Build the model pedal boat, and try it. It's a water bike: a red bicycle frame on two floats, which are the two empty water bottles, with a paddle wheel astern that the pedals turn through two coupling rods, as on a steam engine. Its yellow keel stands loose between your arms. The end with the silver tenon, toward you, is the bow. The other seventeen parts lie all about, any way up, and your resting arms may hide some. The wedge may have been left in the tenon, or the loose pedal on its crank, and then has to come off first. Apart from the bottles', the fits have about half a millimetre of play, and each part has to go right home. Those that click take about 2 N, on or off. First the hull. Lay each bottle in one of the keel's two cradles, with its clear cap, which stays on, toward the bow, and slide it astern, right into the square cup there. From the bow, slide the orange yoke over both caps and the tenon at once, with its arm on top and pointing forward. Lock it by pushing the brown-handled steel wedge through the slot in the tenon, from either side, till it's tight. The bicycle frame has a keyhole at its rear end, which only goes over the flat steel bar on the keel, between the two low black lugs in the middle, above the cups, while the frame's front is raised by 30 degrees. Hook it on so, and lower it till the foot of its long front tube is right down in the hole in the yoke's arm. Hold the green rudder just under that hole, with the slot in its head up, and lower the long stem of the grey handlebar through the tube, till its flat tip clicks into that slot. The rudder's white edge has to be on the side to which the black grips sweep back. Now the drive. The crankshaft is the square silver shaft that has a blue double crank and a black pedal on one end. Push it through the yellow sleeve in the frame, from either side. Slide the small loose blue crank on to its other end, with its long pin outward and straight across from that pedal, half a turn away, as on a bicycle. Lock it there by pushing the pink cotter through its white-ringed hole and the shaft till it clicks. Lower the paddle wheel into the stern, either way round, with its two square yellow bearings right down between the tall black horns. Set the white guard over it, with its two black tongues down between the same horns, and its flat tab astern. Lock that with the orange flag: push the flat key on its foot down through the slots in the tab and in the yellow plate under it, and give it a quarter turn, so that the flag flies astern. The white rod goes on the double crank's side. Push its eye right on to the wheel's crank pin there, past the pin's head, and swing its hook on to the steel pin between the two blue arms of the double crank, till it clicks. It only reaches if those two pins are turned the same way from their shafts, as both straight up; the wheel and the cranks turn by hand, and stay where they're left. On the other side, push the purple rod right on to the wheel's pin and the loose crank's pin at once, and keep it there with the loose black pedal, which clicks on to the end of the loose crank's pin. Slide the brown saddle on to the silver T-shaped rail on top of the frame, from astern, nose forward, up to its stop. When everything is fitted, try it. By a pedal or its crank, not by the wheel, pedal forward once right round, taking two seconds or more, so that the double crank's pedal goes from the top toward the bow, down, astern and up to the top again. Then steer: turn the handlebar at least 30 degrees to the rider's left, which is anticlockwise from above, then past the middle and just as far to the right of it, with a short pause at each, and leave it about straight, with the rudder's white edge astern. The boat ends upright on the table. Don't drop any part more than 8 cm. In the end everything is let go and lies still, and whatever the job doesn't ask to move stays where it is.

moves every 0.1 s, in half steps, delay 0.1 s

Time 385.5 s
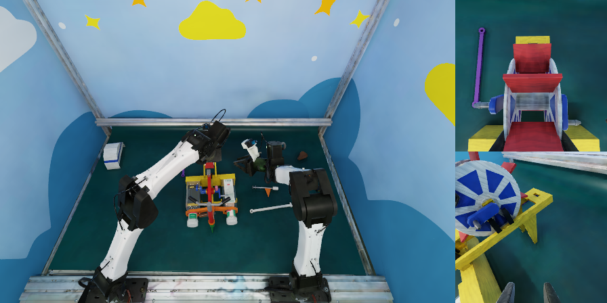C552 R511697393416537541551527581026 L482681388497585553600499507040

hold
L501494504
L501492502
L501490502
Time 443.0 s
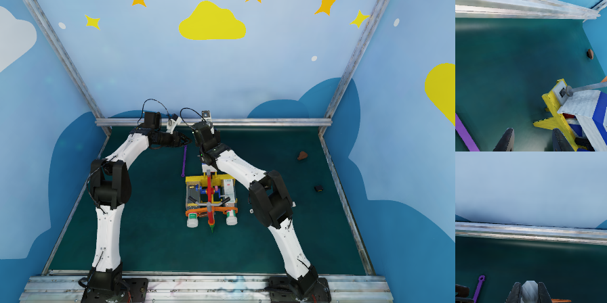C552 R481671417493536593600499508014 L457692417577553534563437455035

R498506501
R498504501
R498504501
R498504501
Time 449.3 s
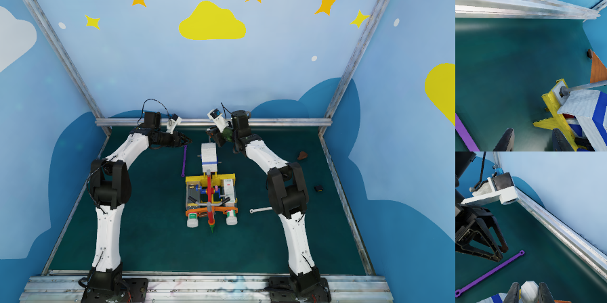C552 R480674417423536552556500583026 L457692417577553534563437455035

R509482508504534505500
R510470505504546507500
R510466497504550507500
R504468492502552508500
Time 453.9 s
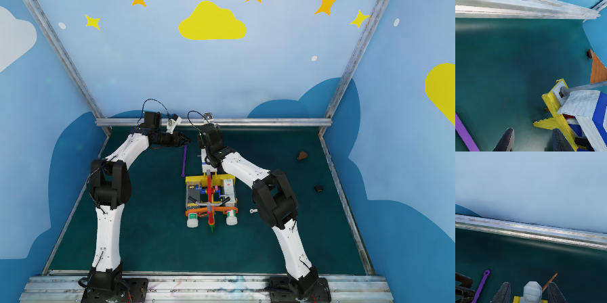C552 R481673417481534592598501520032 L457692417577553534563437455035

R503504497500510500478
R504504499500508500483
R499506498499506498492
R499506498499504498494
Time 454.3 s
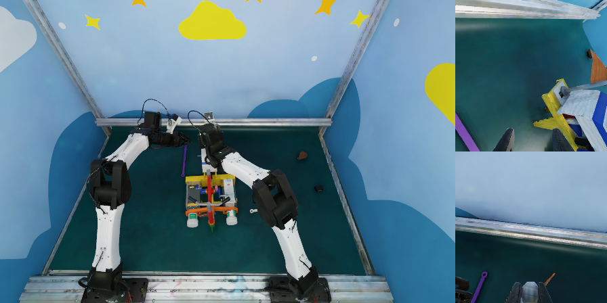C552 R482673417483534593598501517014 L457692417577553534563437455035

R497506499499504498494
R500506500499502498494
R498506501
R498506501
R500506500
R498506501
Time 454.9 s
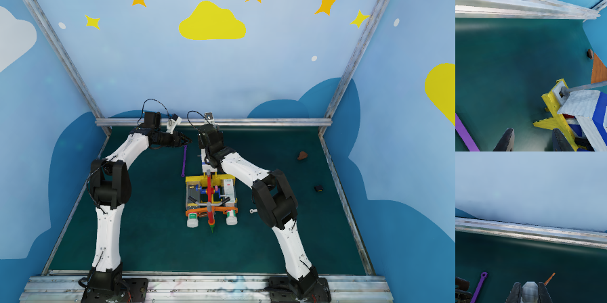C552 R482672417484534593599501516014 L457692417577553534563437455035

R498506501
R498506501
R498506501
R500506500
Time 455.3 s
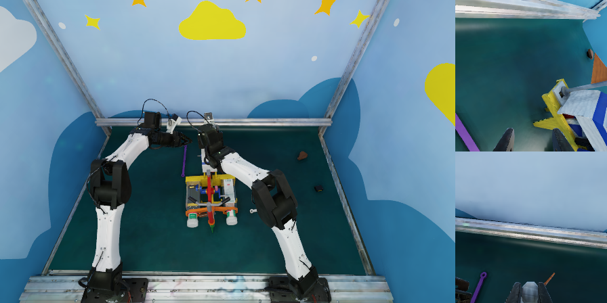C552 R482672417485534593599500516014 L457692417577553534563437455035

R500506500
R492502501500484500490
R486500502502468499490
R485500501502454499490
R489500497502448499490
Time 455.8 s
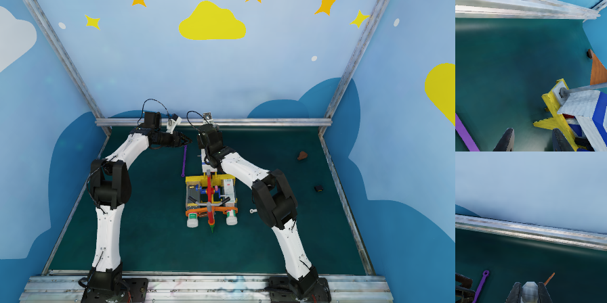C552 R480673417480534592598499522014 L457692417577553534563437455035

R494500496502444499490
R496500493503442501490
R492502488503438501490
R488506483500434500490
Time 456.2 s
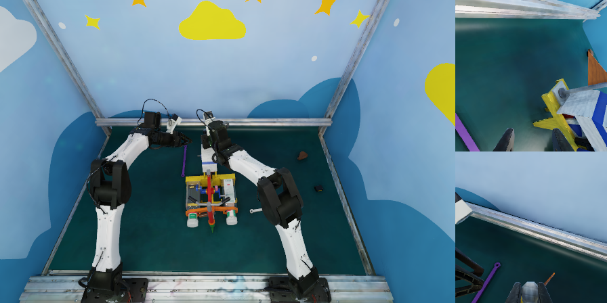C552 R479673418459535584590500544014 L457692417577553534563437455035

R489506480502434499490
R489506478502436499490
R493506484502448499490
R495504491502458499490
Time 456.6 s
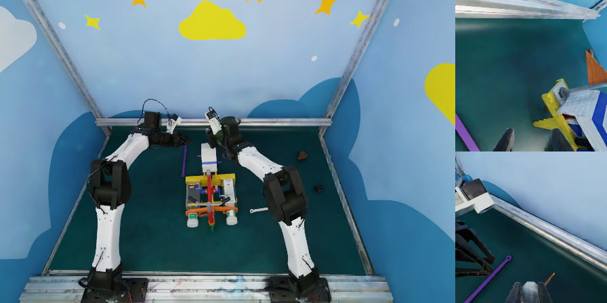C552 R480672417439535571576500565014 L457692417577553534563437455035

R499502496501466502490
R499500498501472502490
R501500497501480502490
R501500496501486502490
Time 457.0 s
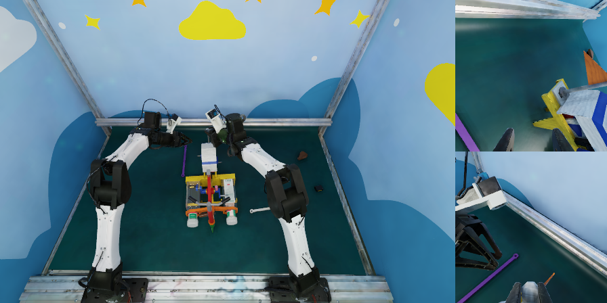C552 R479672417431535563567500574014 L457692417577553534563437455035

R501502497501490502490
R501502497501490502490
R501500497501492502490
R501502497501494502490
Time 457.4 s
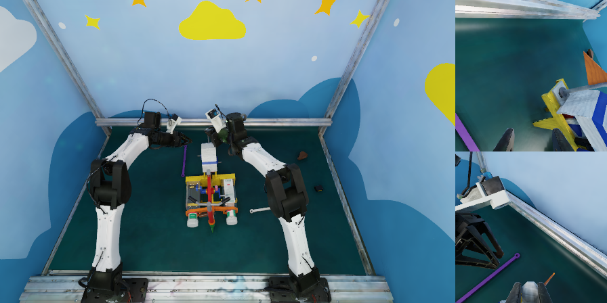C552 R479672417429535561565500576014 L457692417577553534563437455035

hold
hold
hold
hold
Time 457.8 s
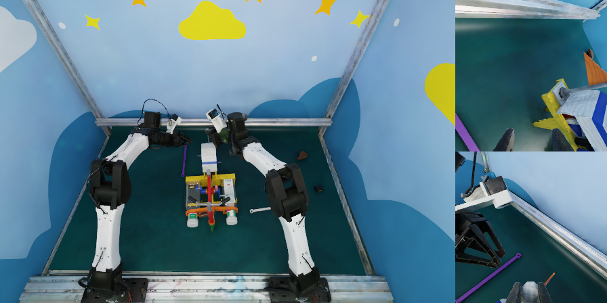C552 R479672417427535559563500577014 L457692417577553534563437455035

hold
R499500498
R497498499
R497498499500500500518
R497498499500500500518
R503494495503500501514
R508492491
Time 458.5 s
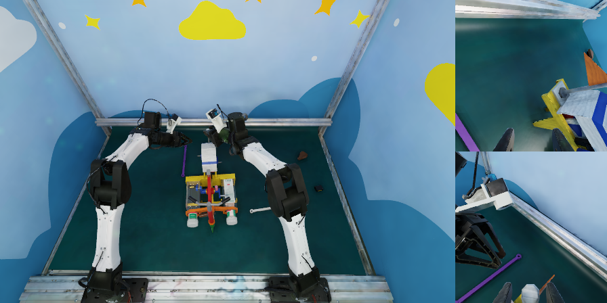C552 R479672417427533559563500578031 L457692417577553534563437455035

R518492484
R525490475
R538484467499500496500
R544466460501500496500
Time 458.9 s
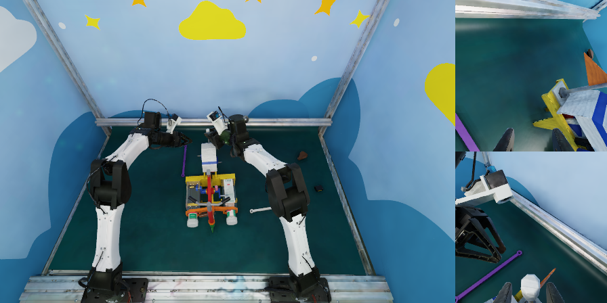C552 R481675416427535559563501578031 L457692417577553534563437455035

R551466456500502487500
R555480455498504480500
R556502452492502469500
R560524453488502458500
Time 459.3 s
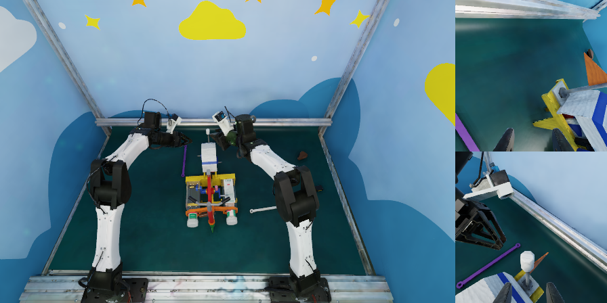C552 R487671411428537559562497578031 L457692417577553534563437455035

R569534448486502450500
R575536440486500444500
R579528432487496441500
R583522425487494439500
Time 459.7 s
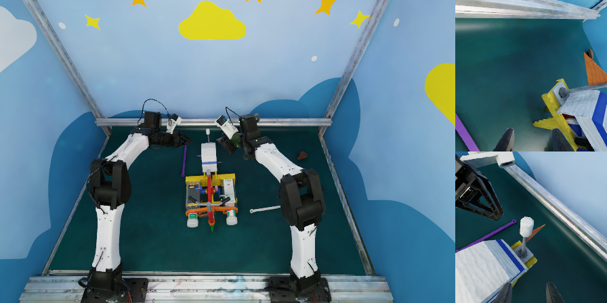C552 R495675406436552557560487579031 L457692417577553534563437455035

R583522418485490440500
R586524415485488440500
R585528411483484440500
R585530407483482442500
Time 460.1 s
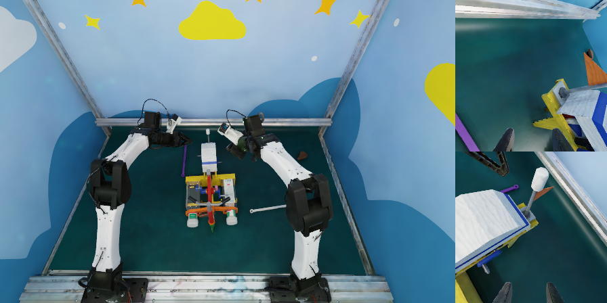C552 R505677398449569551550476583031 L457692417577553534563437455035

R566524424484488457500
R566532420482486457495
R568544413479484456495
R562544419479486461500
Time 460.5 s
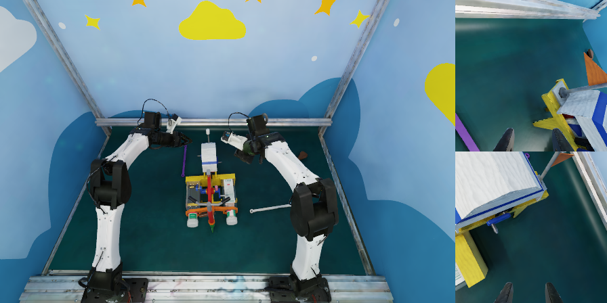C552 R513679391459579545538470587028 L457692417577553534563437455035

R564544414479484461500
R567544409479482461500
R562540413478484465500
R565542409477482463500
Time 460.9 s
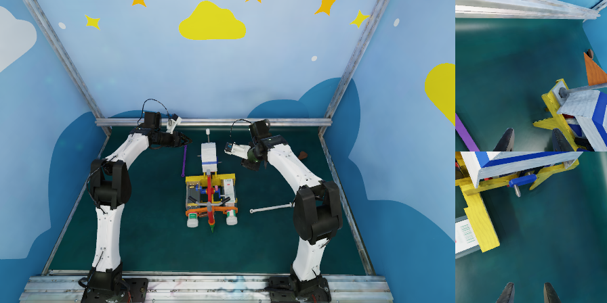C552 R519685383468587537526470592026 L457692417577553534563437455035

R565546407476480464500
R563548408476482464500
R565548403474480464500
R566548401472478465500
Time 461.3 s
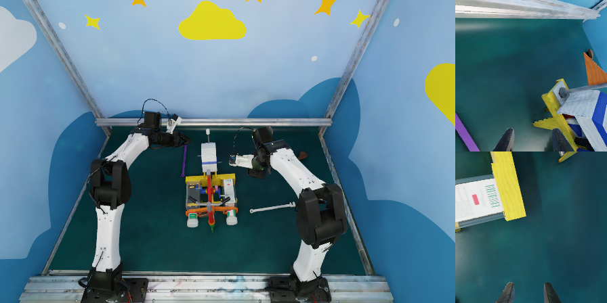C552 R526691375476593529513473595026 L457692417577553534563437455035

R564546399472478467500
R565546395471478468500
R565544390469476468500
R563540395469478470500
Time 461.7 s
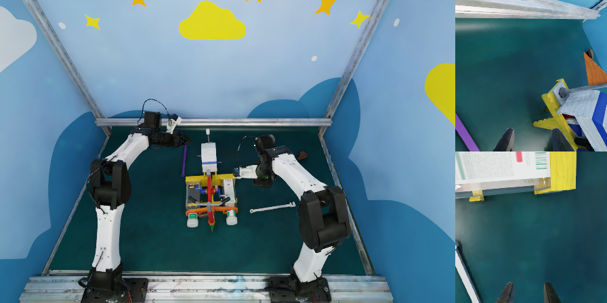C552 R532698366484597520501480598026 L457692417577553534563437455035

R560536399470480472500
R553532405473482475500
R549528411474484477500
R544520421474488479500
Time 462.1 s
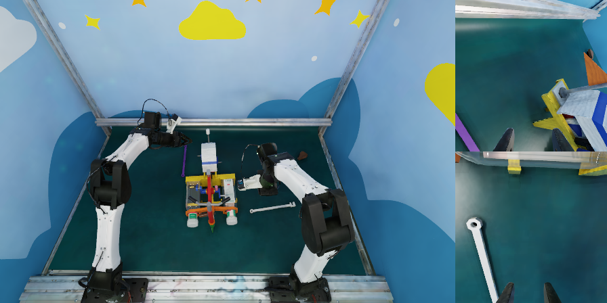C552 R537703358491599513490486599026 L457692417577553534563437455035

R538520429477492482500
R535520432478494484500
R533522433477496487500
R529520440479496486500
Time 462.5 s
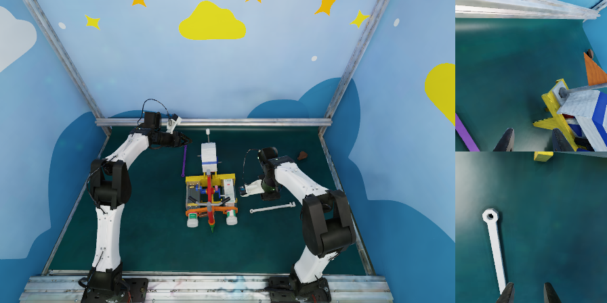C552 R539706354494599509486490599026 L457692417577553534563437455035

R528518443481496487500
R527522441479496488500
R527522441479496488500
R526514445481498487500
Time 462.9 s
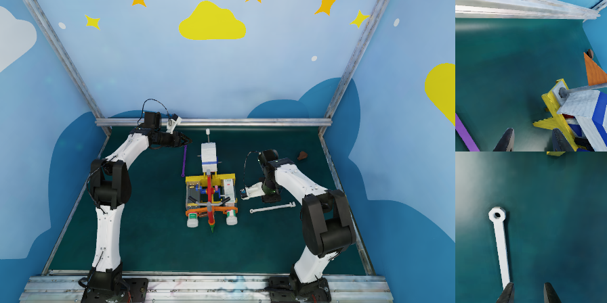C552 R540708353495600508485492598026 L457692417577553534563437455035

R525510448481498487500
R523508448482498489500
R523508448482498489500
R523508448482500489500
R523508448482500489500
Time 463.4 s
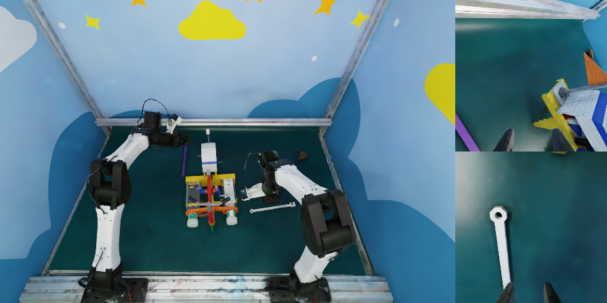C552 R540709352495600507484492598026 L457692417577553534563437455035

R522504451482500489500
R517500461485500492500
R512498471487500494500
R508500479491500497500
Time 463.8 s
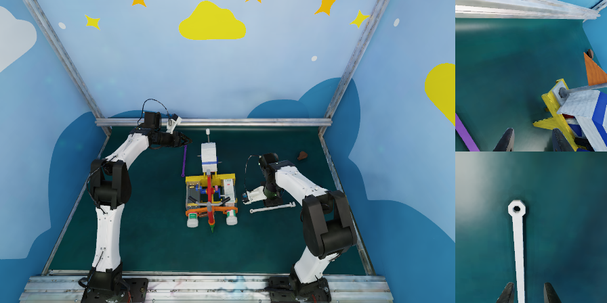C552 R543709348499600503484497599026 L457692417577553534563437455035

R504502486495500497500
R500502494
hold
hold
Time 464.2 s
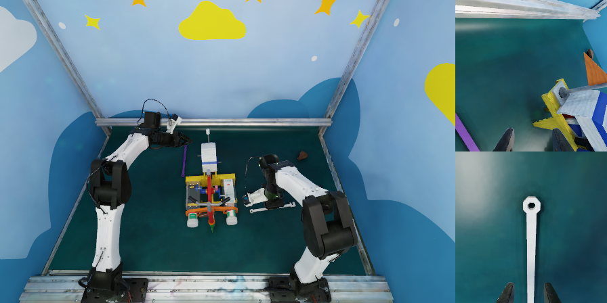C552 R544709346500600499484501599026 L457692417577553534563437455035

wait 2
R496514508503500503500
R495524510504500505500
R494528513504500505500
R494528513
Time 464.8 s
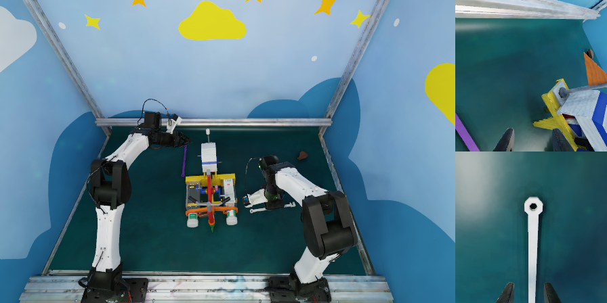C552 R544711345500600500484500599026 L457692417577553534563437455035

R493528511
R496532506
R495530504497500503500
R495530504
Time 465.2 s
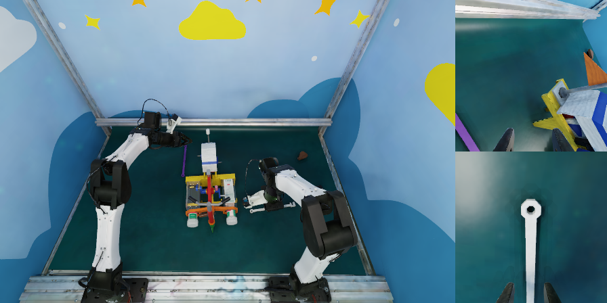C552 R544713346500600501484499599026 L457692417577553534563437455035

R497530503496500501500
R498530501
R498526501
R497522503
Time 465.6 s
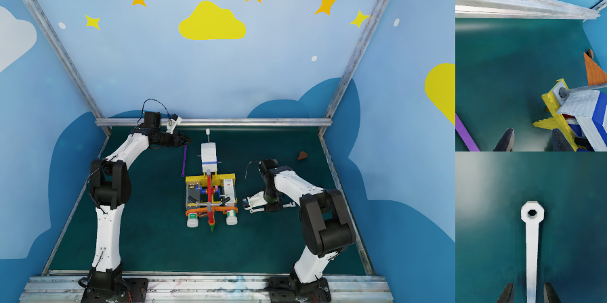C552 R544716346500600501484499599026 L457692417577553534563437455035

R497518503
R497516503
R497516503
R497514503
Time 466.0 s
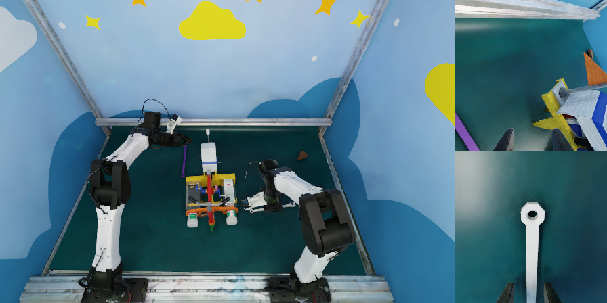C552 R544716346500600501484499599026 L457692417577553534563437455035

R498512501
R496506501
hold
hold
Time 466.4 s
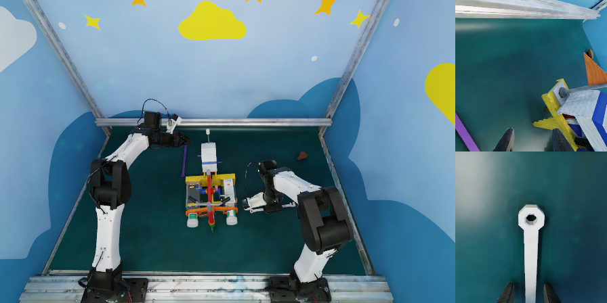C552 R543718346500600500484500599026 L457692417577553534563437455035

hold
hold
hold
R502500499497500499474
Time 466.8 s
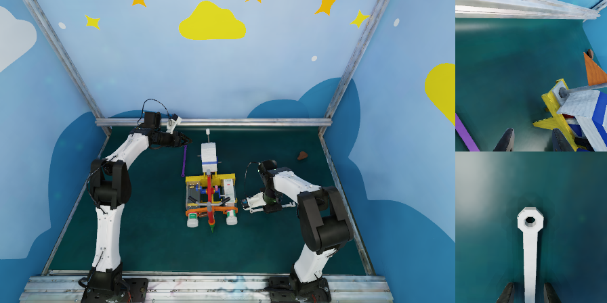C552 R543718346499600500484500599026 L457692417577553534563437455035

R502500499497500499474
R502500499499500498491
R500500500500500500493
R502500499500500500493
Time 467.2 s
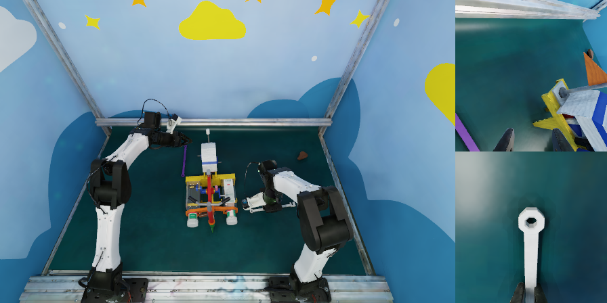C552 R543718346499600500484500599008 L457692417577553534563437455035

R502498499500500500493
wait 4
R497486497498504501493 L512472498504496492500
R494472494496510501493 L522444497505492484500
R489458491495514504493 L532416496509490476500
R487460500497512505493 L532414500512494479500
R473444519506520511493 L541388484517496474500
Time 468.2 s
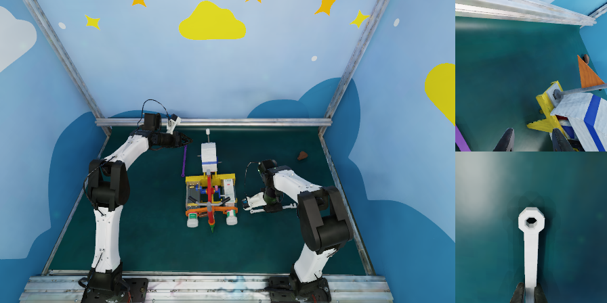C552 R543716344499600496487504599008 L459689416578550537562434458035

R459428536511526515493 L550376465515498470500
R443404552518534522493 L555368438514500464495
R433388560521540527493 L561352430517502461495
R426376551521542531493 L556352419518504458500
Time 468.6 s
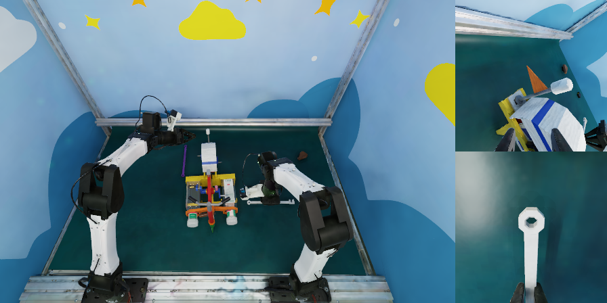C552 R539708350493600500499499600008 L465675409583539541555428457031

R423368546517542534493 L548358415516506459500
R422360538516542537493 L539370407514508460500
R420354532515542539493 L535378400514510460500
R428366519512538538493 L528396405512510465500
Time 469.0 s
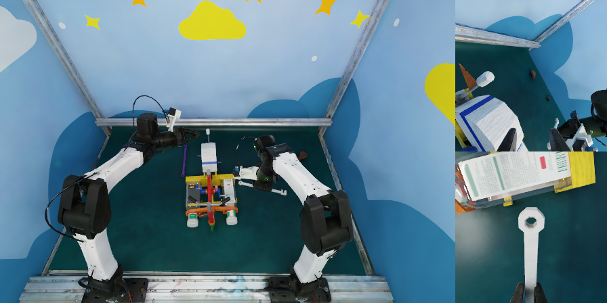C552 R529691359481597512518492598008 L472657395589521541540422452030

R437376512510534537493 L522408413510510467500
R444384508509530535493 L518418420512510471500
R455410504509522527493 L512442446508508479500
R454408502509518529493 L511448442508508480500
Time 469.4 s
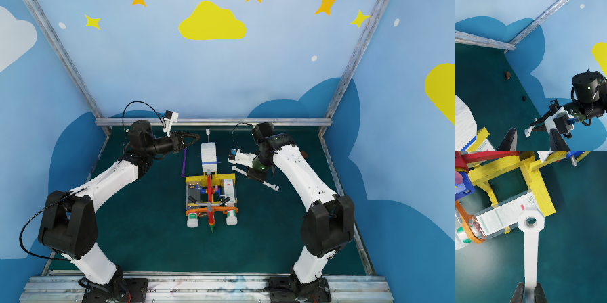C552 R522676362470594518535493594008 L476646381593507537527419448030

R453402498510518530493 L508450434508510479500
R446388503514520536493 L507450418505512477500
R454402502514516529493 L507452437507510483500
R455404498512516532493 L504450436509510482495
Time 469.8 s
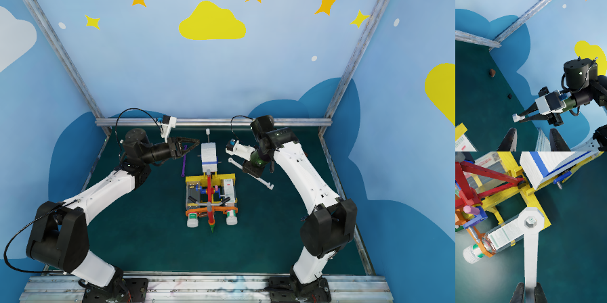C552 R517668362463590521544497590008 L477641371595499533517417447030

R454400496511516534493 L502458430508510480495
R448390494512518538493 L500466416504512480500
R456400493515514533493 L502468436505510484500
R455396491516512535493 L498462435507510483500
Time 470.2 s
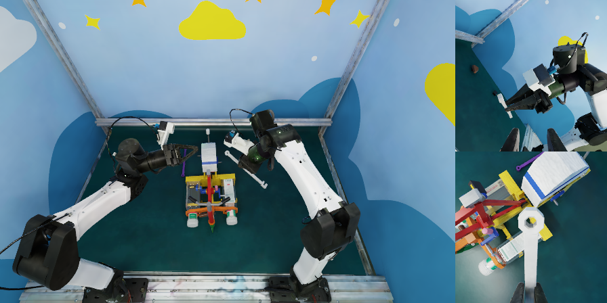C552 R512660362456586525551502586008 L477637360596491527508417445026

R454394494514514537493 L496466430507510483500
R447382498516514543493 L495474413503512482500
R453396498518510536493 L497474434503510484500
R456394493517510539493 L495474432505510484500
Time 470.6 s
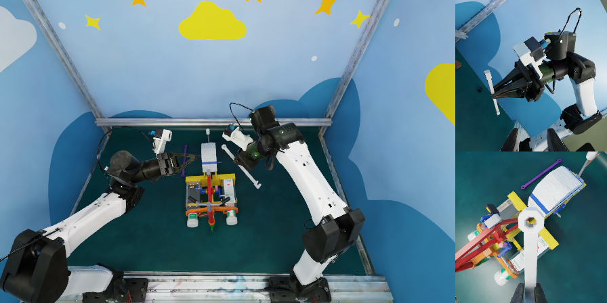C552 R508652360448581528557508582008 L476633349596484522499417444026

R455394490516510541493 L492482429503512484500
R449386487513510546493 L489490415501514485500
R443374481513510553493 L487490409501514483500
R439366474510512558493 L487492408503514482500
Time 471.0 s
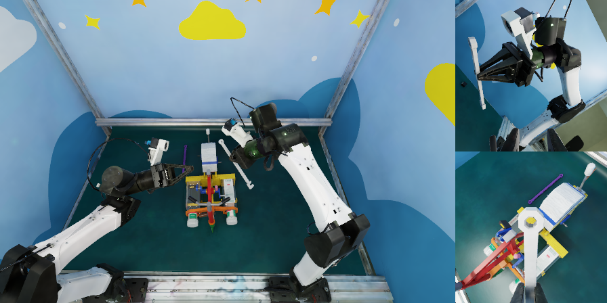C552 R504646359441575530561517578008 L475632337596478515490418444026

R449380479512508551493 L490496436500510487500
R450384474509506554493 L505496458501506489500
R449390472506506557493 L519494473499502492500
R441398462501504561493 L517498482
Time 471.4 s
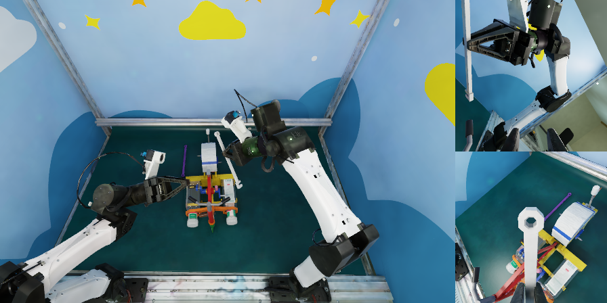C552 R498635355430563533561530573008 L474631325596473508482419444026

R440400457498500564493 L506498498498496494500
R444404451496498564493 L499500511499492496500
R450408449494496565493 L501506515497494499500
R454416441491492564493 L500504513497494499500
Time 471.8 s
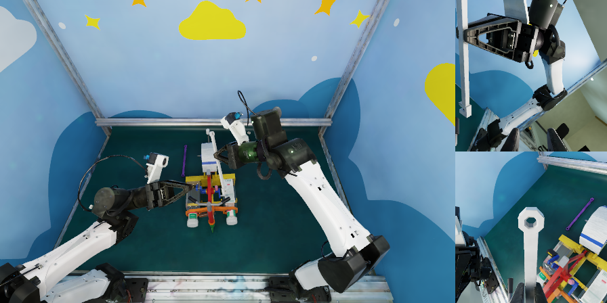C552 R492631349418549530555550567008 L476630322596472505479420444026

R458418436491490564493 L500504513497494499500
R464424434492486559493 L500504513497494499500
R471426436496486554493 L500504513497494499500
R477426442500486546493 L500504513497494499500
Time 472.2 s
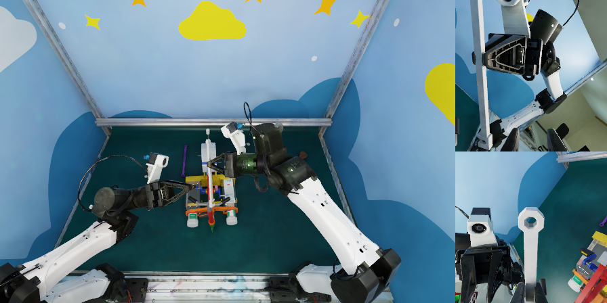C552 R487631340409535523541570558008 L476630322596472505479420444026

R484432451504488539493 L500504513497494499500
R488438458507490534493 L499504511
R490444463509490529493 L501506508
R491448467510492524493 L500506506
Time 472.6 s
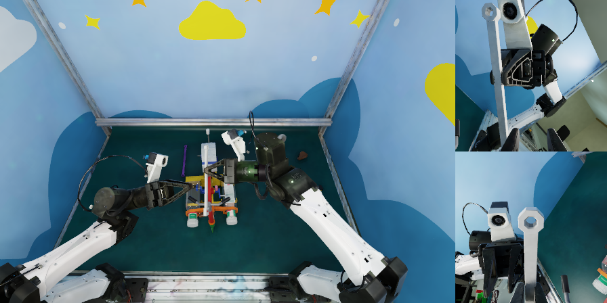C552 R485630334405525518531579553008 L476630323595471507479420444026

R494448468511492522493 L501506504
R496452468513492521493 L501504502
R495454466513492521493
R495452470513492521493
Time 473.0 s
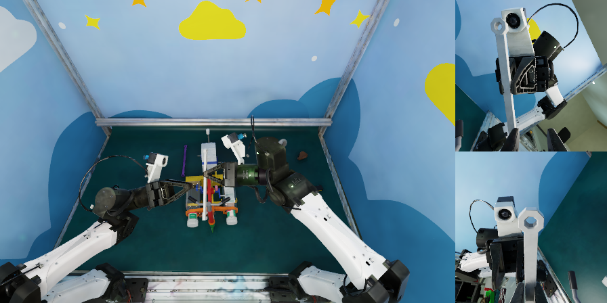C552 R485631332404523515527582551008 L476631323595471508480420444026

R494448477514494518493
R496446482518496517493
R497448484518496517493
R497448484518496515493
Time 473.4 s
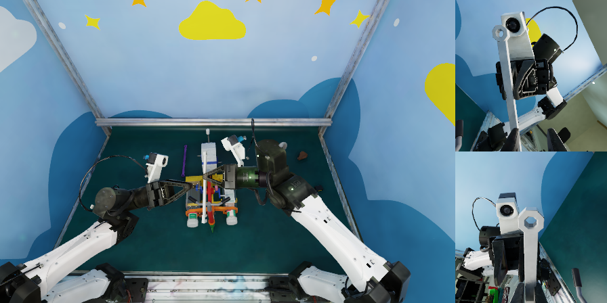C552 R485631330403521514526583550008 L476631323595471508480419444026

R497450484518496515493
R498452486517496513493
R498462492514498512493
R497476499511500507493
